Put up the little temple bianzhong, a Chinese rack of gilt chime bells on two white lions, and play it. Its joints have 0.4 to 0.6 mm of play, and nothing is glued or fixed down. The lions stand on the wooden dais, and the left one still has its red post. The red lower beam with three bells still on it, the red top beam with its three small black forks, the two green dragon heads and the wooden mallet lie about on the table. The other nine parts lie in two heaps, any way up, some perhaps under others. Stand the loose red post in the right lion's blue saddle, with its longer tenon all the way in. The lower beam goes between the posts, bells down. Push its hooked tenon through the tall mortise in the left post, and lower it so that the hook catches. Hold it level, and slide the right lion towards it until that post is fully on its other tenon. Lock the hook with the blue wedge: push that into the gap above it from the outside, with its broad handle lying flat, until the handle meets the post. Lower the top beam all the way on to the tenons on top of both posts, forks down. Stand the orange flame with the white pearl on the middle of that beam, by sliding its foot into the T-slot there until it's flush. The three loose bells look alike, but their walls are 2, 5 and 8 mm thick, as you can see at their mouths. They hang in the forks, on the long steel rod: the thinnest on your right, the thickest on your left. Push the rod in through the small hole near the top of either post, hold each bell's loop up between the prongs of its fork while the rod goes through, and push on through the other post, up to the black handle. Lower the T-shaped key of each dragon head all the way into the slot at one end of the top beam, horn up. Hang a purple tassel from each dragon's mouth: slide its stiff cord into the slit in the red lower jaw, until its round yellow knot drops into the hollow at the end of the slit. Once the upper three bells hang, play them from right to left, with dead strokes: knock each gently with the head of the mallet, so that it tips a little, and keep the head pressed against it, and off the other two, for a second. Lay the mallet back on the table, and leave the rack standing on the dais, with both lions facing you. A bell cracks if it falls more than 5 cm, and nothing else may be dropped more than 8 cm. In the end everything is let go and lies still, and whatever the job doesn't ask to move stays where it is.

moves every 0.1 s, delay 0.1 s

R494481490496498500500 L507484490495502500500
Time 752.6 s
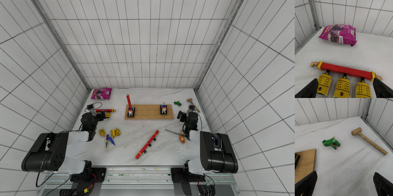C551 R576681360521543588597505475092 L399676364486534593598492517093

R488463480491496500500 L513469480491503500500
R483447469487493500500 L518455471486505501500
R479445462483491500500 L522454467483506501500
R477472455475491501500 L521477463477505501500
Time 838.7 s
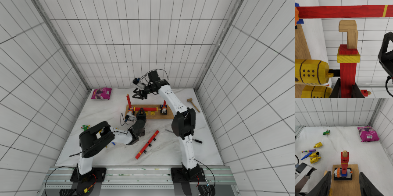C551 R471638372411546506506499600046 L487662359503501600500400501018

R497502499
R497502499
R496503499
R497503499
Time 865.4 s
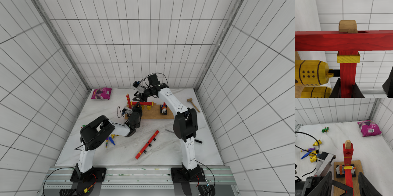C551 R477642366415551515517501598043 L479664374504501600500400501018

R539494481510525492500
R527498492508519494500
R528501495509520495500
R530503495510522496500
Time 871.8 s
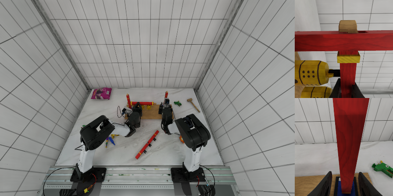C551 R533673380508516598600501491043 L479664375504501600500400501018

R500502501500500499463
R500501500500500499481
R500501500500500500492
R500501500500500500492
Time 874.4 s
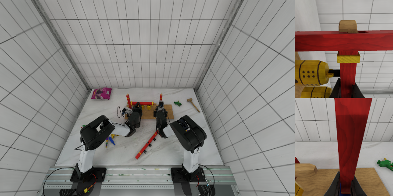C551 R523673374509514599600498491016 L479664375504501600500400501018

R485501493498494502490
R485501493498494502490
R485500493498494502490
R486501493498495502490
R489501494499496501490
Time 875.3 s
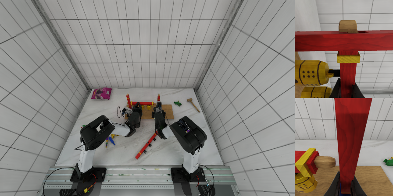C551 R518674372503516599600499497016 L479664375504501600500400501018

R503499501
R503499501
R503499501
R503499501
R503499501
R503499501
R503499501
R502499501
R500499501
R499499501
R497499501
R497499501
R498499501
R497499502
R496499502
R495499502
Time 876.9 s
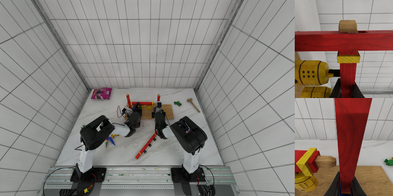C551 R518674372503516599600499497016 L479664375504501600500400501018

R494499501
R494499501
R493499502
R492499502
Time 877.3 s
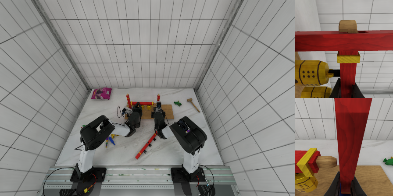C551 R518674372505516599600499495016 L479664375504501600500400501018

R492499502
R491499502
R490499502
R490499502
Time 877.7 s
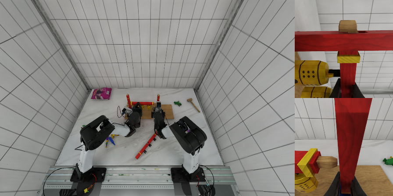C551 R518674372506517598600498494016 L479664375504501600500400501018

R489499502
R489499502
R490499502
R490499502502498501490
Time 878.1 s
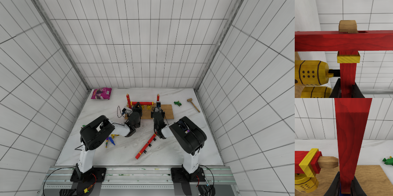C551 R518673372506517598600498494016 L479664375504501600500400501018

R490499502502497501490
R491499502501497501490
R493499502501497501490
R495499501
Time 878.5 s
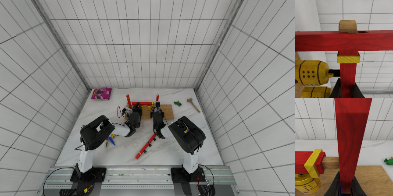C551 R516673372505516599600499495016 L479664375504501600500400501018

R496499501
R497499500
R498499500
hold
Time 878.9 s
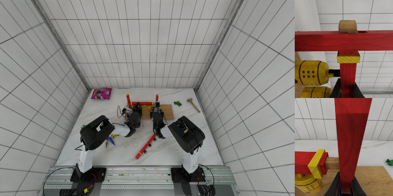C551 R515674372504516599600499496016 L479664375504501600500400501018

hold
R497499500
R495499500
R494499500
R493499500
R494499500
R496499500
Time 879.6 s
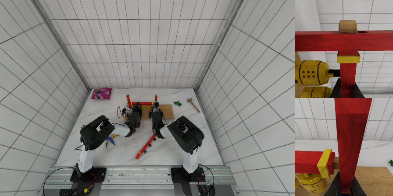C551 R513673372502516599600499498016 L479664375504501600500400501018

R496499500
R497500500
R497500499
R497500499500501500490
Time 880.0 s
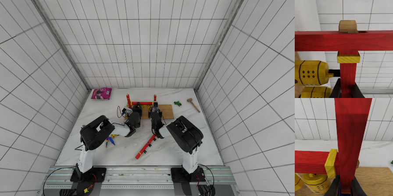C551 R512673373503515599600499498016 L479664375504501600500400501018

R497500499
R497500499
R497500499
R497499499
R497500499
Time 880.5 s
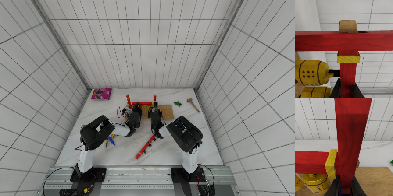C551 R512673373503515599600499497016 L479664375504501600500400501018

R497500499
R497500499
R497500499
R497500499
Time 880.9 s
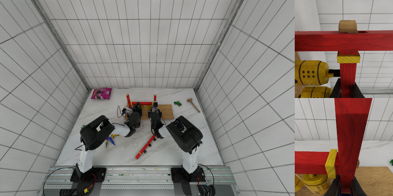C551 R512673372504515599600499496016 L479664375504501600500400501018

R497500499
R498500500
R498500500
R498499500
R498500500
R498500500
R498500500
R500500500
R502500500
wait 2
R501500500500500500527 L500500500500500500514
R501500500500500500527 L500500500500500500513
R503500500500501500521 L500500500500500501510
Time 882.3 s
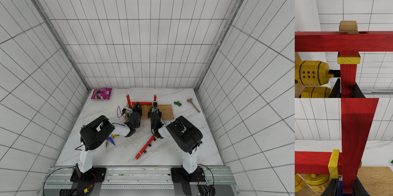C551 R509674372500516599600500500040 L478665375503503600501400502030

R513499503500505499500 L503496498
R513499503500505499500 L504496497
R512500503500505499500 L504496497
R512499503500504499500 L503496498
R511499502500504499500 L502496498
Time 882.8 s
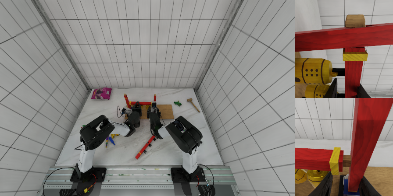C551 R509674372500516599600500500042 L478665375503503600501400503030

R509499501500504499500 L501496499
R507499501500503500500 L501496499
R505499500 L501496500
R504500500 L501496500
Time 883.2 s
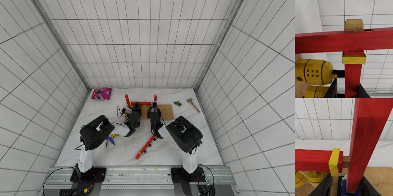C551 R510674372501516599600500499042 L478665375503502600501400502030

R503500499 L501496500
L501497500
L501497500
L501498500
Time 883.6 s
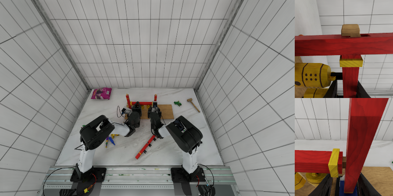C551 R511674372502516599600499498042 L478665375503502600501400502030

hold
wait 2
R499497486 L502499485
R498495472 L503499470
R498494474 L502499471
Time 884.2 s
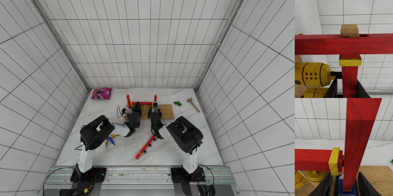C551 R511673368501516599600499499042 L480666370505501600500400501030

R511489483500496501500 L499496474499500507500
R529487492499493502500 L495495479497500513500
R529491495498493502500 L491491486498499512500
R528489499499489502500 L492488494499499513500
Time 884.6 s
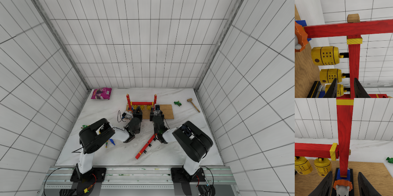C551 R519668364498516599600502502042 L480667364507504600509400503030

R523491500498483502500 L493491500498499515500
R525494499497481501500 L493497503497499518500
R528490494499479501500 L493496504496500520505
R521489487500476501500 L494495504496501520505
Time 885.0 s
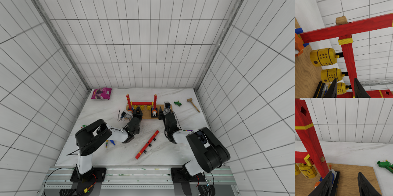C551 R531663364487515598599506512042 L480667363506507600524403505032

R516492482500475500500 L495493504496502519500
R513492475501475500500 L494492505497502519500
R510492469502474500500 L495492506497503519500
R509494466502475499500 L495492506497503519500
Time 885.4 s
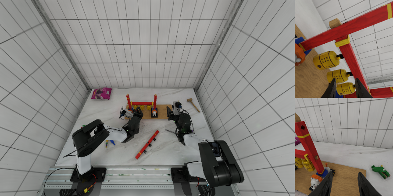C551 R542657357468511594595506532042 L479668364507513599545411508034

R506494462502475499500 L496491506497503519505
R502495459503475499500 L496490506497503518505
R502497456503476499500 L496489506497504518500
R499499453503476499500 L495489506497504518500
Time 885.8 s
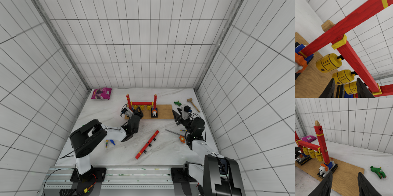C551 R548653346452506588588503548042 L478669364509518598561421509038

R497500451503477499500 L494489505497504518500
R495500450504477499500 L495489505497504518500
R492503464502482499500 L494490505496505521500
R491504479500486500500 L493490505496506523500
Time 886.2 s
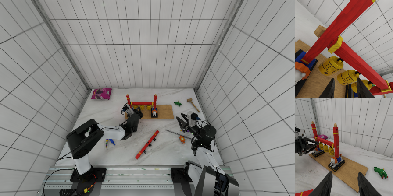C551 R550651334441502581581499559042 L478670365509523597573432509038

R491505490499491500500 L491490504495507525500
R495505496498495500500 L490491503495508526500
R497505499498497500500 L490491502495509527500
R499505500 L490492501495509527500
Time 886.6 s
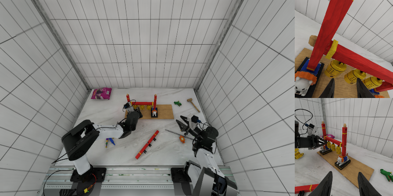C551 R547652331435502576576499565042 L475670365510532594590456505038

R500504501 L490493500494509527500
R501503501 L490492499494510526500
L488492499494510526500
L487493498494511526500
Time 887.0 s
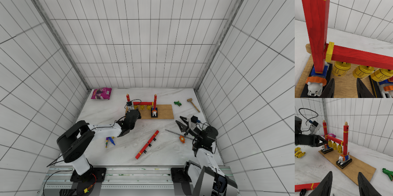C551 R547653331434503575575500566042 L473671364510540591598482497038

L486493497494511525500
R501499501 L486494496494512525500
R501498501 L486494495494512524500
R501498501 L486493495494513524500
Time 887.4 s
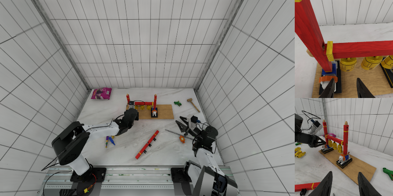C551 R547653331434503575575500566042 L470673363510548587599503487038

R501498501 L486493494493513524500
R501498501 L485493493493514523500
R501498501 L485493492493514523500
L484494490493515522500
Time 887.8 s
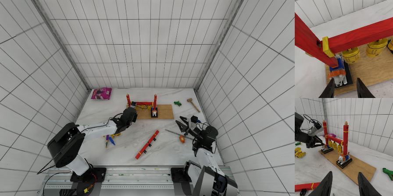C551 R547653331434503575575500566042 L466675360509558581591528470038

L484494490493515522500
L483495489492516522500
L483495488492516521500
L483495487492517520500
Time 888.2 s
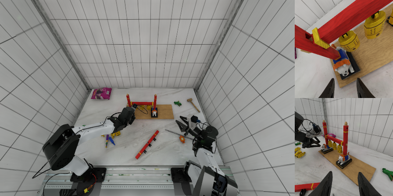C551 R547652331434503575575500566042 L462677356508566575579542455038

L483495486492517519500
L482495485492518519500
L482496484491518519500
L482497483491519519500
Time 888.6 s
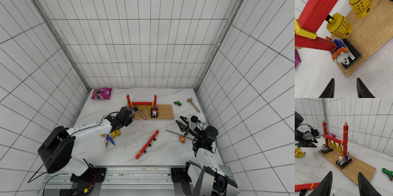C551 R547652332434503575575500566042 L458679352506574567560551438038

L482498481490519518500
L482498481490520517500
L481497479490520516500
L481498478490520516500
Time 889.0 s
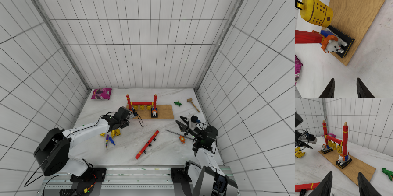C551 R547652332434503575575500566042 L453681347505581558536553423038

L481499476489521515500
L480501475488521515500
L480502473487522514500
L480503471487522514500
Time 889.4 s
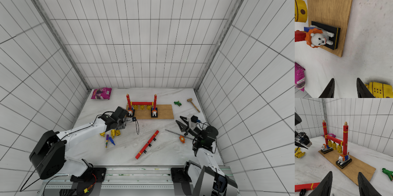C551 R547652332434503575575500566042 L448682341503588548508548413038

L480503469486522513500
L479504467486523512500
L478504465485523511500
L478505464484523511500
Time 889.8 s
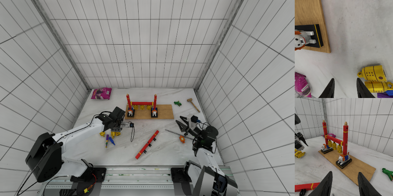C551 R547652332434503575575500566042 L444683335502592539485539409038

L479504462483524510500
L480504461483524509500
L479503459483524508500
L479502458483525507500
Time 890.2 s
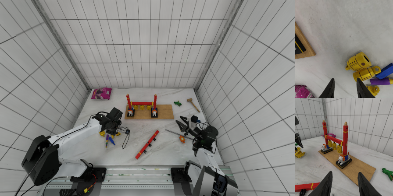C551 R547652332434503575575500566042 L440684327501596527461525412038

L481501459483523506500
L483500461484521505500
L485499464485518503500
L487499471488512502500
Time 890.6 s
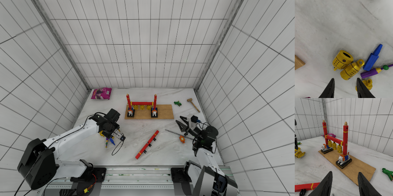C551 R547652332434503575575500566042 L436684320500599516440513421038

L488499473489509501500
L489499475490508501500
L489499474490507501500
L490498475490506501500
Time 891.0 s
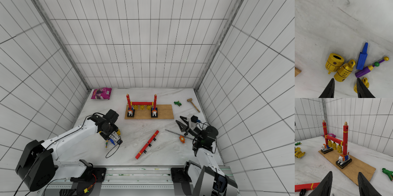C551 R547652332434503575575500566042 L435684317501599512433509426038

L490498475490506501500
L489498475490506501500
L490497477491504501500
L491497479492502500500
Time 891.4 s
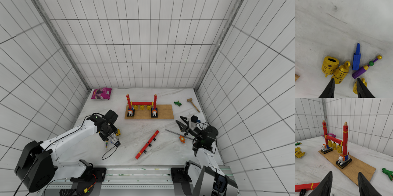C551 R547652332434503575575500566042 L434684314500600508427506431038

L492498482493500500500
L493498483493499500500
L493498484494499500500
L493498484494499500500
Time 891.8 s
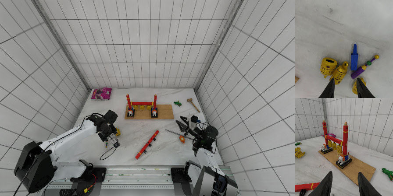C551 R547652332434503575575500566042 L434684313501600506427505432038

L494499486494499501500
L496499489496499501500
L497500493497499501500
L499500497
